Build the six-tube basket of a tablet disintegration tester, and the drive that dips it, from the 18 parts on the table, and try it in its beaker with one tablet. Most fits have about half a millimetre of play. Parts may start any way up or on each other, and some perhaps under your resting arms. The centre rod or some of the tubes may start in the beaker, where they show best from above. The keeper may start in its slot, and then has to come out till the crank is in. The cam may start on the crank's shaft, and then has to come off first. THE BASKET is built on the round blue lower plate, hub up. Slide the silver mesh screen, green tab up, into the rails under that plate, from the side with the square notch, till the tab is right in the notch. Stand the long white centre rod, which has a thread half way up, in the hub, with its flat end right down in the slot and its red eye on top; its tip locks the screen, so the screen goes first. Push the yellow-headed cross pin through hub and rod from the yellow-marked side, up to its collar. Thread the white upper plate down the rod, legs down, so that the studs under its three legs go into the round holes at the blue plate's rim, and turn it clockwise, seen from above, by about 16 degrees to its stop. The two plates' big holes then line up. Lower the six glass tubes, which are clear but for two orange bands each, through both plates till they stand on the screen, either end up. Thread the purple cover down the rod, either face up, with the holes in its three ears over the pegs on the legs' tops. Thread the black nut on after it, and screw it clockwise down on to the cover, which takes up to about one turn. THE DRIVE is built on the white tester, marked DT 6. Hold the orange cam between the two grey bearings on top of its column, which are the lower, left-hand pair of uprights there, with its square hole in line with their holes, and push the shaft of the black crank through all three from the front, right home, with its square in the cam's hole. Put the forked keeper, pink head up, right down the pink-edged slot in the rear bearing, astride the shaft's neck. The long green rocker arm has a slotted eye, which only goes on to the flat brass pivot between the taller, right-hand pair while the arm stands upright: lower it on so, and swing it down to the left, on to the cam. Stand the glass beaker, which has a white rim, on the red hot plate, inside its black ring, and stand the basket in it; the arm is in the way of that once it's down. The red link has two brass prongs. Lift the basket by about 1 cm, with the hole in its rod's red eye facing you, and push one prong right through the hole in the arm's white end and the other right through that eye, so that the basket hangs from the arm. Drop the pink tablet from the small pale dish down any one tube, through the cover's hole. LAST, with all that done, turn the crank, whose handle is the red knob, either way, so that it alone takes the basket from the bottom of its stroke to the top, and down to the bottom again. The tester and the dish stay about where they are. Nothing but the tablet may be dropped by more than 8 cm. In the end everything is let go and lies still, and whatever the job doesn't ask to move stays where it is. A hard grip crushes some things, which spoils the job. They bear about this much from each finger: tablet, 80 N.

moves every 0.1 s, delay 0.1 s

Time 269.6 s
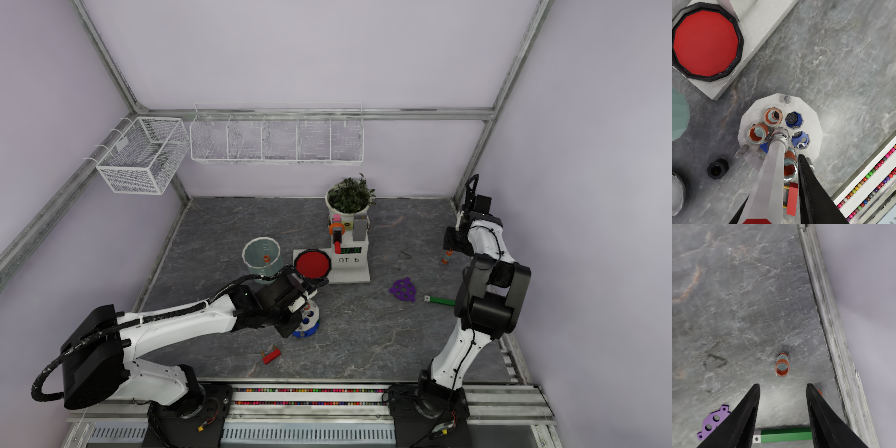C550 R599692389511592538595501470048 L474698332530590531566503425019

L500502501
hold
hold
hold
hold
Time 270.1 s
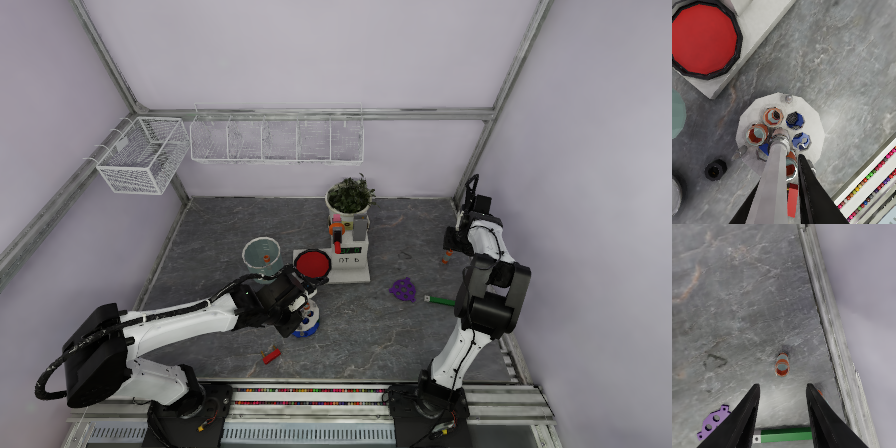C550 R599692389511592538595501470048 L474698332530591530566502425019

L500503499
L500506499
L500507499
L500505499
L500502499
hold
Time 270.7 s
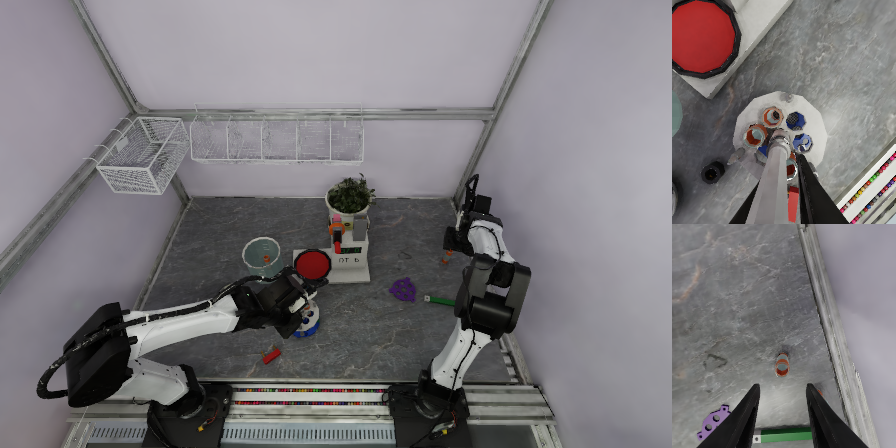C550 R599692389511592538595501470048 L474700332530590530566502425019

hold
hold
L500502499
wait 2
L500501499500500500514
L499501499500500500507
L499502499500500500506
L498501498
L497501497
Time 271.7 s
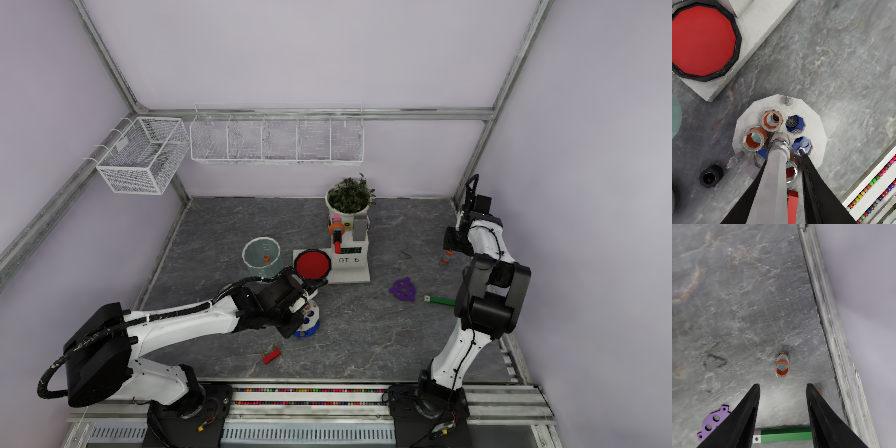C550 R599692389511592538595501470048 L474700333532589531567502425026

L496501497
L496501497
L496501497
L496501497
L496501498
L496501498
L497501498
L498501498
L499501499
hold
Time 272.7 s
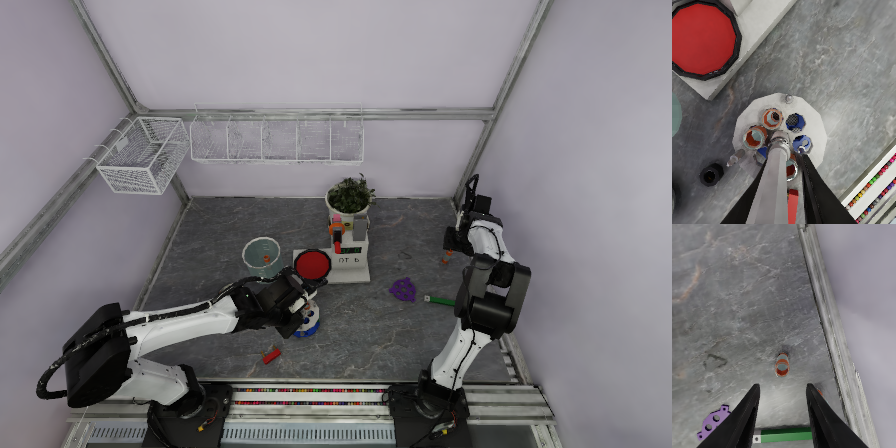C550 R599692389511592539595501470048 L474700332532590531567502425026

R500509503
R500517506
R501523506
R501530504
R500535502
R500536501497500501500
R499530500497500501500
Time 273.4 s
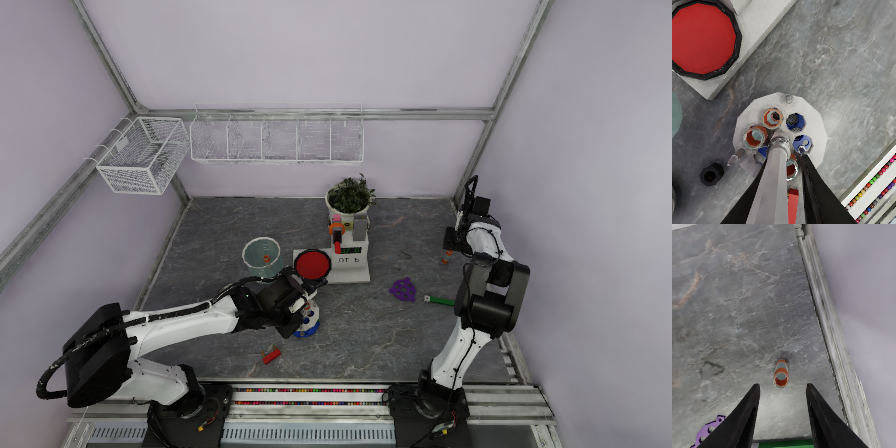C550 R599695391512590541595501470048 L474700332531590531567502425026

R499524499497500501500
R499520499497500501500
R499520498496500502500
R498521497496500502500
R498521497496500502500
